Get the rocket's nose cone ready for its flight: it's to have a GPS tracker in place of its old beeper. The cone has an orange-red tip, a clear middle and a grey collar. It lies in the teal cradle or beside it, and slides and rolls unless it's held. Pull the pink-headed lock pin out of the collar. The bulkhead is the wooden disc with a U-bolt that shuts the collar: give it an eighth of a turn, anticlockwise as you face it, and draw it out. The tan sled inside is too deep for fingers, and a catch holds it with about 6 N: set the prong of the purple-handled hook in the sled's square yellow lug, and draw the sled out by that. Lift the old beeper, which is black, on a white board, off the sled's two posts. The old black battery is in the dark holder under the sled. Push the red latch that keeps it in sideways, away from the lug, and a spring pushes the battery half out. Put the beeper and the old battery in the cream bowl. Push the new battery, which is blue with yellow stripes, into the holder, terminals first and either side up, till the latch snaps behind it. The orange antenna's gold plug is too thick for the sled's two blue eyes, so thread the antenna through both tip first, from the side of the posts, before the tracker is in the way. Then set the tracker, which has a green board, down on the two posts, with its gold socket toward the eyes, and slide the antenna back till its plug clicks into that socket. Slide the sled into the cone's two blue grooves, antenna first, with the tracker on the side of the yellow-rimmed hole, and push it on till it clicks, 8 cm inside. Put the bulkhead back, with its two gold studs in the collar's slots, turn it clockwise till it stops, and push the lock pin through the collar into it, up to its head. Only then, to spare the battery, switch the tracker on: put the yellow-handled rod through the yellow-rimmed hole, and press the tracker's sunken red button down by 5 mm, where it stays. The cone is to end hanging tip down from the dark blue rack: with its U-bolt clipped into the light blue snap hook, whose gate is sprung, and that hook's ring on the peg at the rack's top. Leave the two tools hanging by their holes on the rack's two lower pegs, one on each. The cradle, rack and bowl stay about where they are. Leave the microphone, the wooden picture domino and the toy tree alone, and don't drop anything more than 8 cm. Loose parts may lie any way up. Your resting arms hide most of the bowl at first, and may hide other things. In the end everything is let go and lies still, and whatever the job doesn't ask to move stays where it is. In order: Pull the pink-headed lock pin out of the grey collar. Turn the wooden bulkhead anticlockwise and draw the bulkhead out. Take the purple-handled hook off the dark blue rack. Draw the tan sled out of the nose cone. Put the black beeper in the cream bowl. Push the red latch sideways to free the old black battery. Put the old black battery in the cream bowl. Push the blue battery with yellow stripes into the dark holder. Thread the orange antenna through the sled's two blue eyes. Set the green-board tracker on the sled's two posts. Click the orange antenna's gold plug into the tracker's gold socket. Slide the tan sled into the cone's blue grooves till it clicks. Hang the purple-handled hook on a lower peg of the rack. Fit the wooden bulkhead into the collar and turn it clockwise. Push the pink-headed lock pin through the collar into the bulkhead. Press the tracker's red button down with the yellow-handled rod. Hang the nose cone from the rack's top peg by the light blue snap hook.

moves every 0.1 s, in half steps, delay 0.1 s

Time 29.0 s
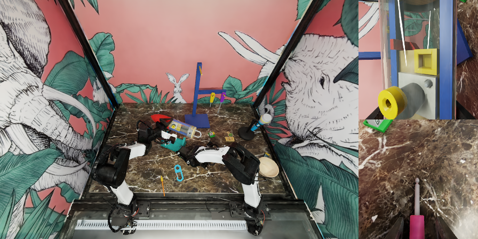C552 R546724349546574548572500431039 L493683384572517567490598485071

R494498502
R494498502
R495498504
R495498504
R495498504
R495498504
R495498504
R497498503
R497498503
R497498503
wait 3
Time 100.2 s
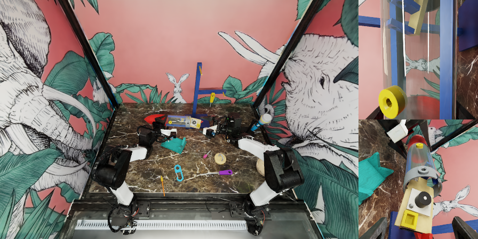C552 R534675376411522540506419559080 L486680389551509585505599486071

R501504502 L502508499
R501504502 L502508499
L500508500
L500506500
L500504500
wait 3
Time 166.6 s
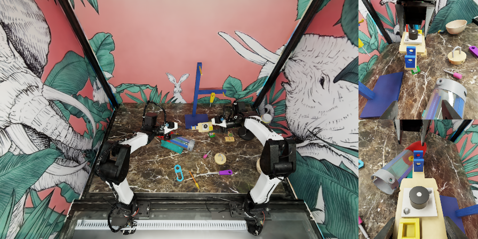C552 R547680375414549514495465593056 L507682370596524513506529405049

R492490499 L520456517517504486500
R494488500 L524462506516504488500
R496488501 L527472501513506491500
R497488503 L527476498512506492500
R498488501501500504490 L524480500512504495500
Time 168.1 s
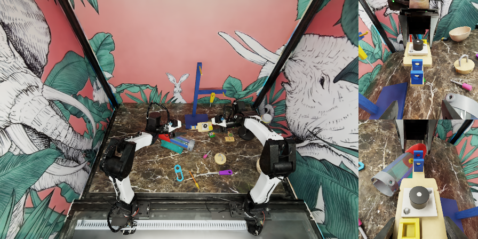C552 R547679375413547513495465593056 L514679372598517513507534406049

R500496500 L502494499
hold
hold
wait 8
L517506501497500503500
L532510504494502505500
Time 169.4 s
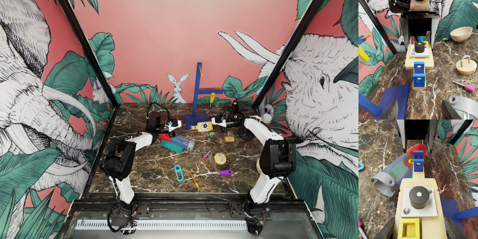C552 R547678375413547513495465593056 L514678373598516513507536407049

L539512506491502505500
L537510513495500504500
L528518518497498503500
L523524517
L523520517
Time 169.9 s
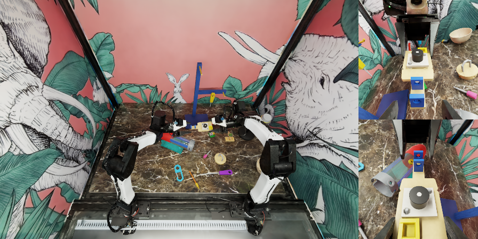C552 R547678375413547513495464593056 L521677372598517512505536407049

L522514516497498500500
L522512516
L515512514
L513512512
L515512511
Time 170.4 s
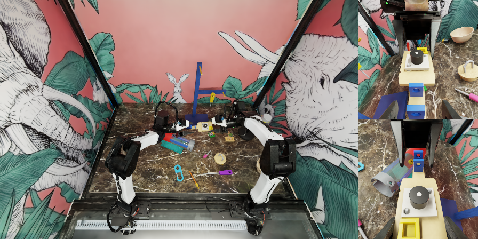C552 R547678375413547513495464593056 L524678373598518512504536407049

L513510512
L510510512
L506510513
L505510512
L505510512
L505510512
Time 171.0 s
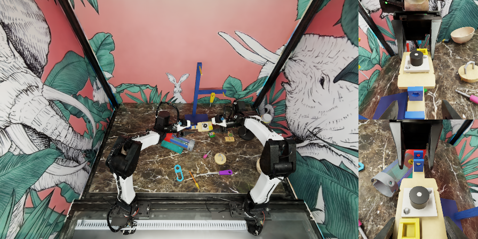C552 R547678375413547513495464593056 L525678373598518512505536407049

L504508510
L502504506
hold
hold
hold
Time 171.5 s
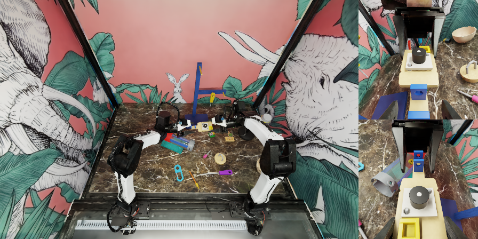C552 R547678375413547513495464593056 L526679374598518512505535407049

hold
hold
L499502498500502500460
L499502498500502500460
L499502498500502500469
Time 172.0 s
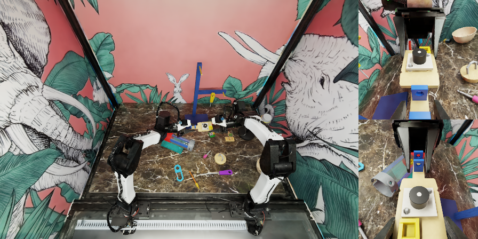C552 R547678375413547513495464593056 L526679374598518512505535407025

L499502498500502500481
L499502498500502500481
L499502498500502500481
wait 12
R500500500502500499523
R500500500502500499523
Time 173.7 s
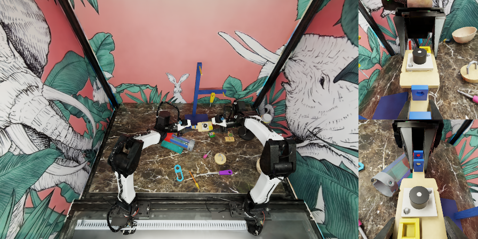C552 R547678375413547513495464593056 L526679374598518512505535407019

R500500500502500499521
L500494503
L500488506
R502504499 L500488506
R502504499 L500488506
L500490506
L498490507
L500490506
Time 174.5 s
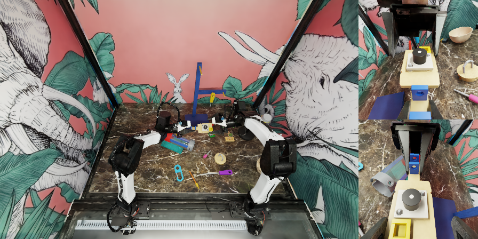C552 R547678375413547514495463593077 L526681373598518510503534406020

L498490504
R502504499 L500490503
L498490501
L500490500
L500490500
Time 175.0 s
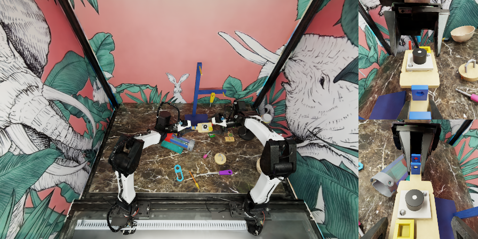C552 R547678375413547514495463593077 L526681374598518511504534406020

L500492497
L499492498
L499494498
hold
hold
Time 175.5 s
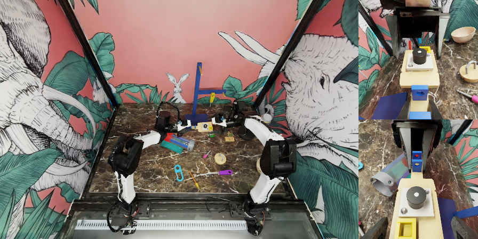C552 R547678375413547514495463593077 L526679374598518511505535407020

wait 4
R523478493
R546454486
R541430480497502487500
R527414476495504473500
R504426468492506460500
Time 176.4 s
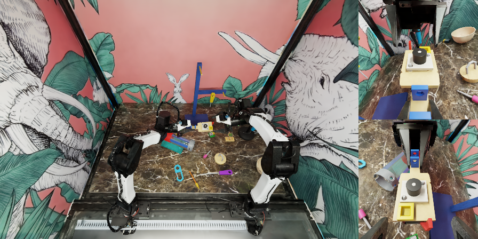C552 R553671375415550516495464593077 L526679374598518511505536407020

R491448462488508452500
R491476465484514448469
R498490473486520446469
R503496479490526445482
R504496483495530446500
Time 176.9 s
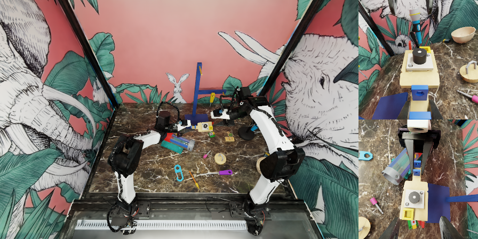C552 R549659370433572518488466593048 L526679374598518511505536407020

R505492490504534449500
R505486496511536451500
R505502509513532463500
R504514523512526474500
R505524530510522484500
